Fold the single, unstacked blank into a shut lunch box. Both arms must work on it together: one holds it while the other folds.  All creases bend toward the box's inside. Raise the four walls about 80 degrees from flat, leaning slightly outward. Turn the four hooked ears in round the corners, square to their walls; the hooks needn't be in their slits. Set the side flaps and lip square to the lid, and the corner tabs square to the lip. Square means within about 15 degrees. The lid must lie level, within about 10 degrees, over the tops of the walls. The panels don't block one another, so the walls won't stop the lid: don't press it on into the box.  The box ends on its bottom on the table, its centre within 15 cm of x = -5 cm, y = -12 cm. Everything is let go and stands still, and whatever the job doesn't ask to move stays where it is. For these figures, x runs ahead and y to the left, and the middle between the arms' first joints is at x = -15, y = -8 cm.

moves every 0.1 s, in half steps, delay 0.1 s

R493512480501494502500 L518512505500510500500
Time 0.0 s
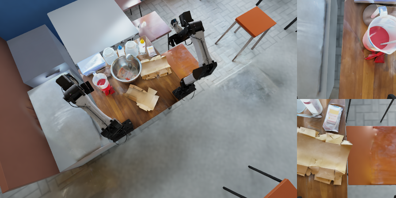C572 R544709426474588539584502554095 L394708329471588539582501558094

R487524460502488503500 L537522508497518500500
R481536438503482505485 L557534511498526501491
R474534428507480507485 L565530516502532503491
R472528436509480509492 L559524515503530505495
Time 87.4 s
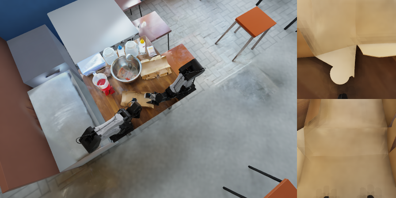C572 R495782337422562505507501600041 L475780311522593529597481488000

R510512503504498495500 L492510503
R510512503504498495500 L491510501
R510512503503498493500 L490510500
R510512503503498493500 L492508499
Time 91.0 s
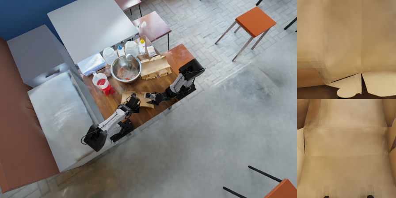C572 R495782337422562505507501600041 L474777320522593531598481489000

R510510503504498495500 L485462481487498509500
R510512503504498495500 L463456504479496515500
R510512503503498493500 L445458519472496519500
R510512503503498493500 L434490534469498522500
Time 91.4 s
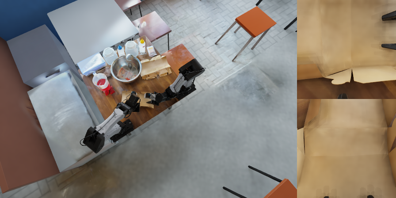C572 R495782337422562505507501600041 L473768323520593530598482491000

R510512503503498493500 L439520535467506523500
R510512503504498495500 L453534523471510518500
R510512503504498495500 L468538520476512514500
R510512503504498495500 L477536519481510511500
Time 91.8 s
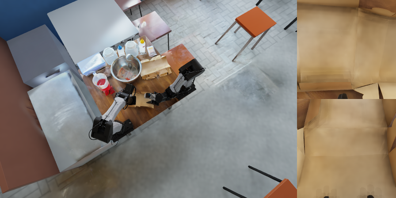C572 R495782337422562505507501600041 L464770331509598517600491496000

R510512503503498493500 L481538518481506511500
R510512503503498493500 L485532513486504508500
R510512503503498493500 L490526510489502508500
R510512503504498495500 L491526504489502508500
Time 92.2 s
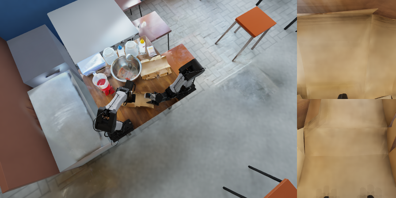C572 R495782337422562505507501600041 L462775335506599508600495493000

R510512503504498495500 L490526500487500509500
R510512503504498495500 L490526497487500509500
R510512503503498493500 L489522495490498510500
R510512503503498493500 L489522495490498510500
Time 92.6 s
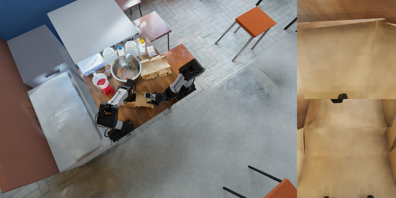C572 R495782337422562505507501600041 L462778336504600504600496492000

R510512503503498493500 L490524492490498510500
R510512503504498495500 L490522492491498509500
R510512503504498495500 L490516490493498507500
R510510503504498495500 L492510489495498506500
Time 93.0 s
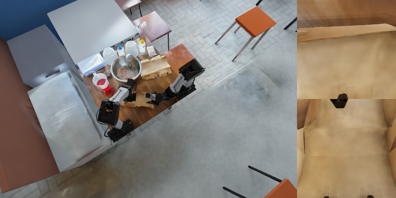C572 R495782337422562505507501600041 L462780337502600502600498492000

R510512503503498493500 L491508487495498506500
R510512503503498493500 L491508487495498506500
R510512503503498493500 L491508487493498507500
R510512503504498495500 L492508486493498505500
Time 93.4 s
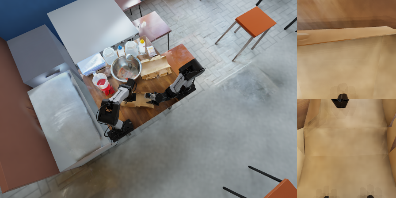C572 R495782337422562505507501600041 L462780337502600502600499492000

R510512503504498495500 L495508489495498503500
R510512503504498495500 L496504491
R510512503503498493500 L498504490
R510512503503498493500 L498504490
